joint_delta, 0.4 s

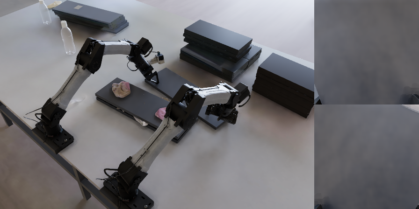R joints -11 146 123 -51 -22 -28, 556 -272 23, 33 32 -89, 38 -91 -19, 92. L joints -1 147 124 -42 22 19, 584 153 24, 37 -38 -85, -46 -87 18, 92. Camera -326 -648 937, 56 48 -67, 65 -76 0

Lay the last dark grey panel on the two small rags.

R501496496502495497499 L499498509492507502500
